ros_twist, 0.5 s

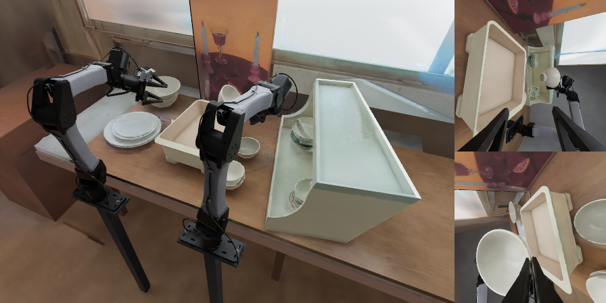R 408 -159 249, 40 75 -52, -22 -47 -85, 6. L 359 146 276, 45 -81 -38, 6 -39 92, 70. Camera -409 -481 850, 67 31 -68, 41 -91 -1

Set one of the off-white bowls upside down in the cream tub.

right_twist: {linear: {x: -0.021, y: 0.121, z: 0.000}, angular: {x: 0.48, y: 0.01, z: 0.03}}
right_gripper: {position: 0.000}
left_twist: {linear: {x: 0.030, y: -0.053, z: -0.011}, angular: {x: -0.48, y: 0.02, z: -0.01}}
left_gripper: {position: 0.070}
